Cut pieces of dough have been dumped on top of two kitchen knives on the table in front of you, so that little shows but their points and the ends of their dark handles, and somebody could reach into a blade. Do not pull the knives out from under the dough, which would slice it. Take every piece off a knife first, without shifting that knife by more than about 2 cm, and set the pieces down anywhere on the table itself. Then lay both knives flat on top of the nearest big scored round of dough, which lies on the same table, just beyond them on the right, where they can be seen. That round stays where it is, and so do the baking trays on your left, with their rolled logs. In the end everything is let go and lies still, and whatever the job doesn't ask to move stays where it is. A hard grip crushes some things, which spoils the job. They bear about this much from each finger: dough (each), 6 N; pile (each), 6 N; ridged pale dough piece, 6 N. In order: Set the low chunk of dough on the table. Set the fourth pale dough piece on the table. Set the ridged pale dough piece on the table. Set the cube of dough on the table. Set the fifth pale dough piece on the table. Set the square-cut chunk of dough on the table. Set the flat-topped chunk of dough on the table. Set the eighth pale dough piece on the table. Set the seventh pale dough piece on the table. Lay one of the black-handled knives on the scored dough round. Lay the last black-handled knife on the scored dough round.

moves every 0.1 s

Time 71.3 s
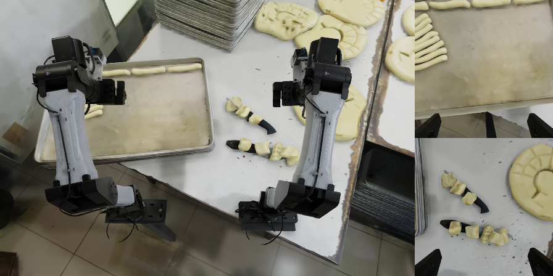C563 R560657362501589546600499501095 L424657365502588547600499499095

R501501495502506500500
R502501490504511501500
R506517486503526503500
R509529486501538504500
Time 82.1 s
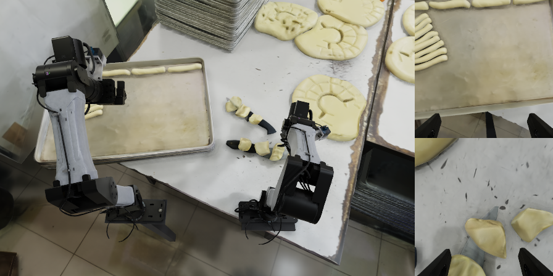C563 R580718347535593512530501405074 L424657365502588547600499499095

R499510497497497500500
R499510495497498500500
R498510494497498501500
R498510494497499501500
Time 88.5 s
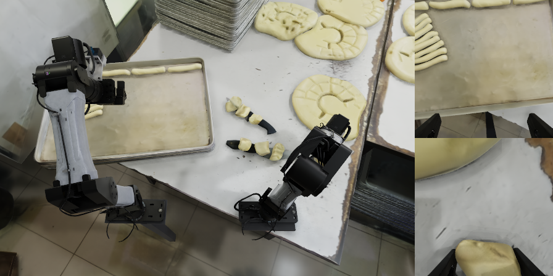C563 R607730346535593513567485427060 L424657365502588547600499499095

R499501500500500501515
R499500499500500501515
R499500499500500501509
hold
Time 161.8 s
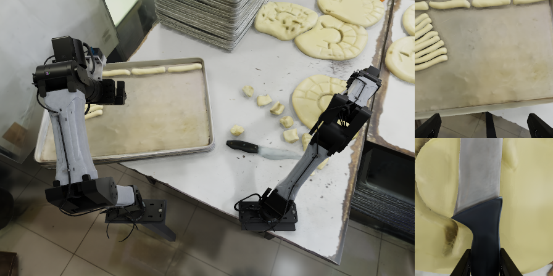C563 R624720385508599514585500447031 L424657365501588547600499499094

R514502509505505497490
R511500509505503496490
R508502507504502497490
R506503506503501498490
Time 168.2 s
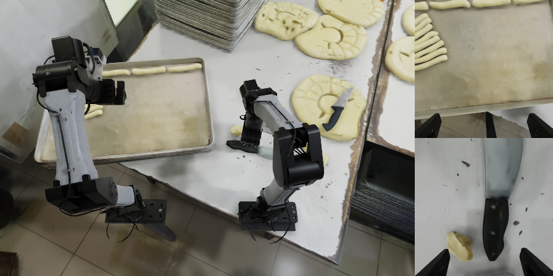C563 R537715360503600504479504402077 L424657365501588547600499499094

R500509485494500499500
R500508487494500499500
R500505491496500499500
R500502495
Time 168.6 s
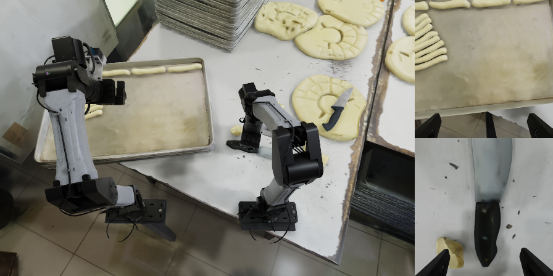C563 R537717357504600499479500402077 L424657365501588547600499499094

R500500497
hold
hold
hold
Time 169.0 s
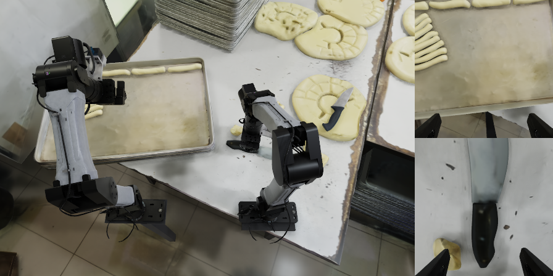C563 R537717357504600498478499402077 L424657365501588547600499499094

hold
R501506500
R501512500
R501519500
R501522503
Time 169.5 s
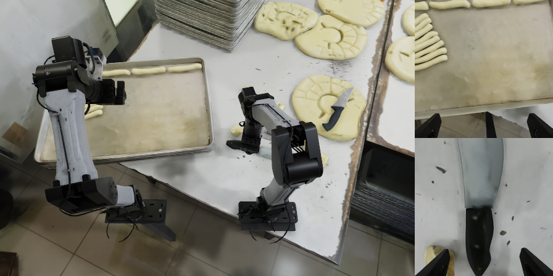C563 R537721354505600496478497402077 L424657365501588547600499499094

R500524506
R500524508503501501500
R500521510504501501500
R500519510504501501500
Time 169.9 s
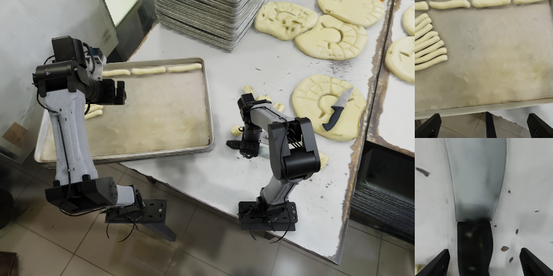C563 R538728354505600495478496402077 L424657365501588547600499499094

R500513510504500501489
R500509509504500501489
R500505508503500501494
R500503507
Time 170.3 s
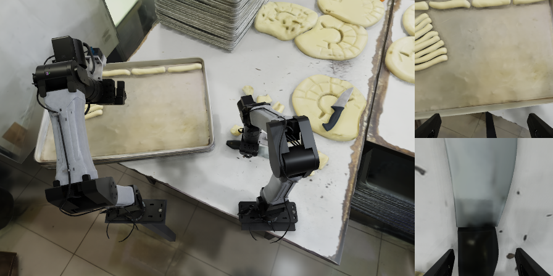C563 R537731355505600497478498402067 L424657365501589547600499499094

R500502506
R500501505
R500501505
R501501505
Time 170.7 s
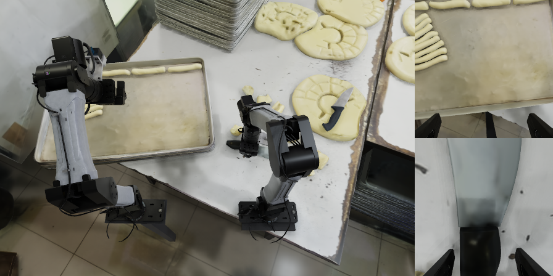C563 R537731355504600497478498402067 L424657365501589547600499499094

R501500504501500500467
R501499503501500500467
R500498502501500500482
R500498501501500500493
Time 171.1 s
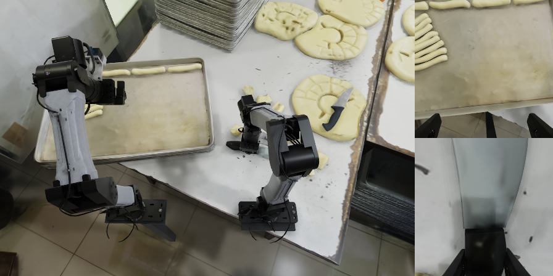C563 R537731356504600498478499402041 L424657365501589547600499499094

R500498501501500500493
R500498501501500500493
R500498501
R500498501
R500498501
R500498501
R500498501
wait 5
R500485502502500500490
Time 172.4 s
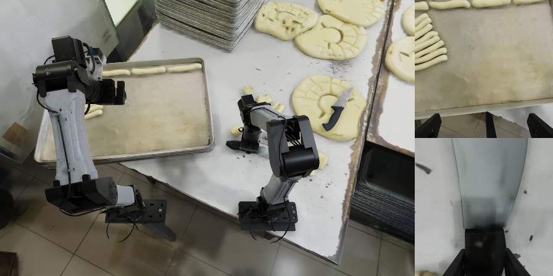C563 R537731356504600498478499402041 L424657365501589547600499499094

R499470504504500501490
R500447502503500501490
R500431500
R513436502496492499490
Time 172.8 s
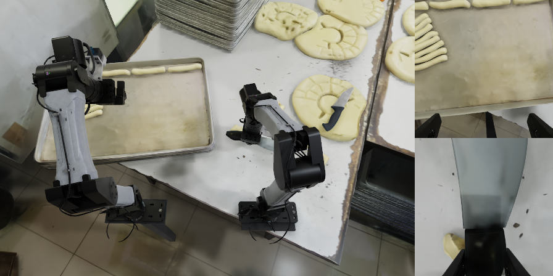C563 R537714360502600508479508403041 L424657365501589547600499499094

R526449502491483497490
R546477509489474496490
R558498518489467496490
R564512526490461496490
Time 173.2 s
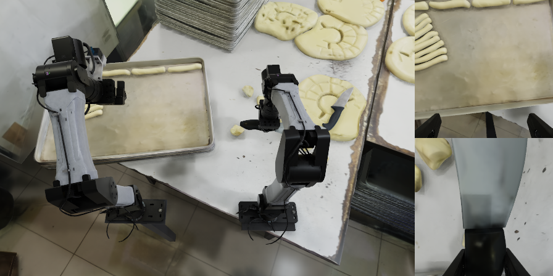C563 R552704366504600504496504400041 L424657365501589547600499499094

R563514535493457498490
R561512541497455499490
R561510545499454499490
R562511546499454500490
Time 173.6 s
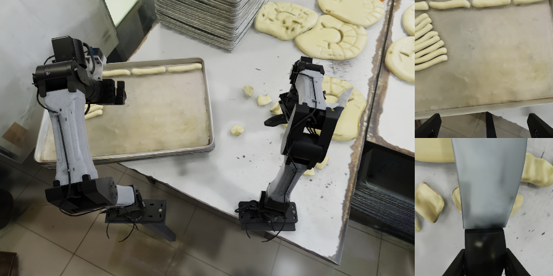C563 R575707377504600501532500405041 L424657365501589547600499499094

R562512547499455500490
R561513545499455501490
R559514542498456501490
R548521534498460502490
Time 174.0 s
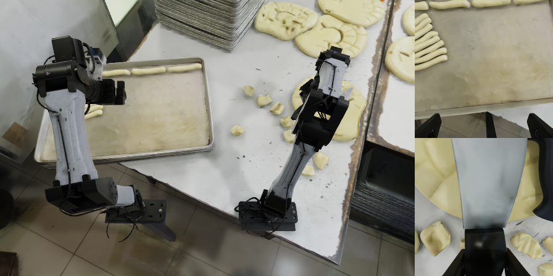C563 R598709391506600504565500424041 L424657365501589547600499499094

R537528528497464502490
R517532514496475503490
R505531508497484504490
R498525504498491503490
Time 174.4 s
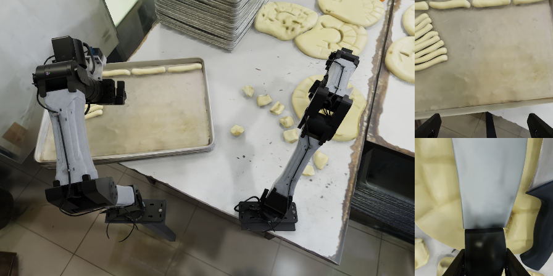C563 R606716395504600502581498441041 L424657365501589547600499499094

R497522505500495503490
R497522505500497503490
R497521504500498503490
R497518505
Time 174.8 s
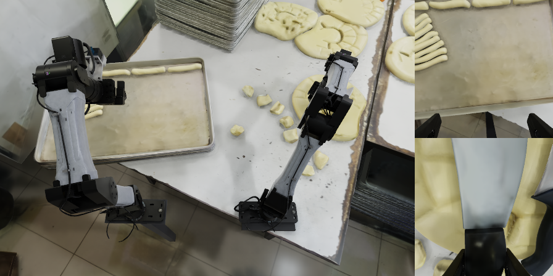C563 R606718395504600503583498444041 L424657365501589547600499499094

R496517504
R496515504
R496515504
R496514504
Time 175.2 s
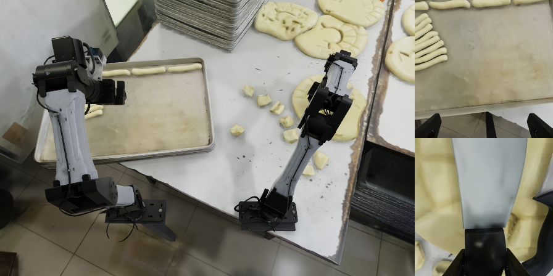C563 R606718395504600503583498444041 L424657365501589547600499499094

R496514504
R497513502499500502537
R497511500499500502537
R498507499499500501524
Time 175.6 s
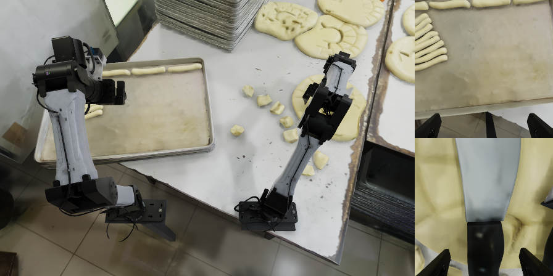C563 R606721396503600503583499444076 L424657365501589547600499499094

R498504498
R499503499
R499502499
R499501499
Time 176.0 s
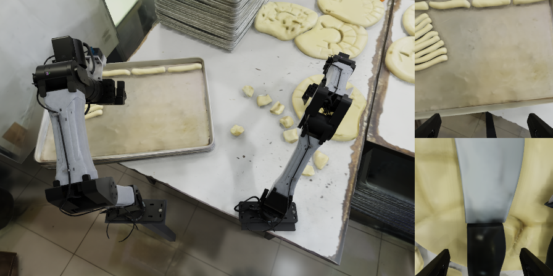C563 R606721396503600503583500444077 L424657365501589547600499499094

hold
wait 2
R500486499
R500473499501500500500
R495433491510499495500
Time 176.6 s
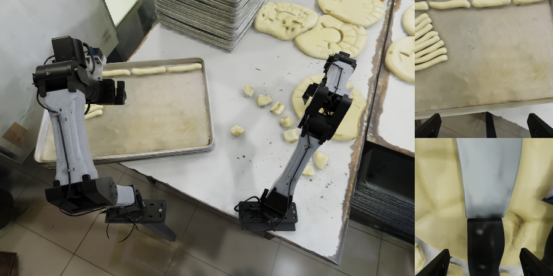C563 R606719395502600502583500444077 L424657365501589547600499499094

R491399482519497490500
R482393464525496486500
R478396457530494483500
R479423459528494484500
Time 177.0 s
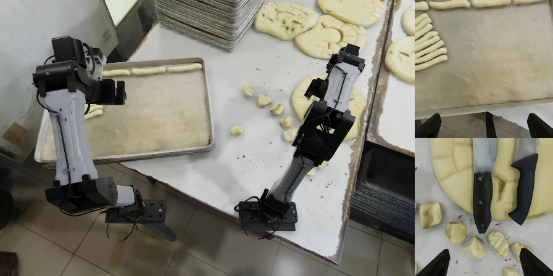C563 R598692381512597520585501447077 L424657365501589547600499499094

R484448469523494486500
R492469486517495489500
R496478494513496492500
R501491504507497495500
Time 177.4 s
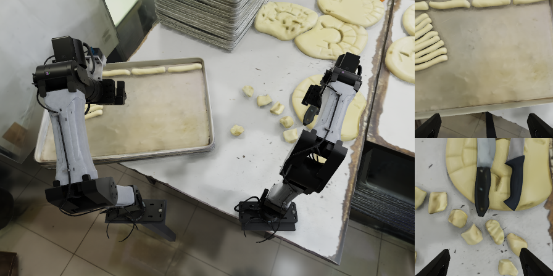C563 R593686373519593532587500450077 L424657365501589547600499499094

R503502508503497498500
R504501509503498498500
R503500507502499499500
R503496506503499498500
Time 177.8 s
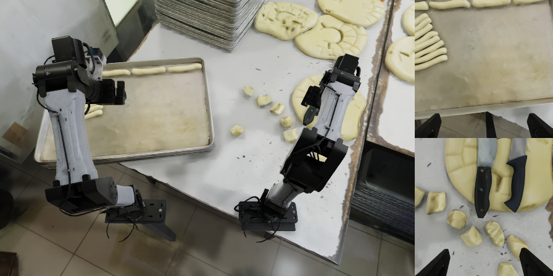C563 R593688373518593532587499451077 L424657365501589547600499499094

R502493505504499498500
R502492505504499498500
R502492505504499498500
R502493504504499498500
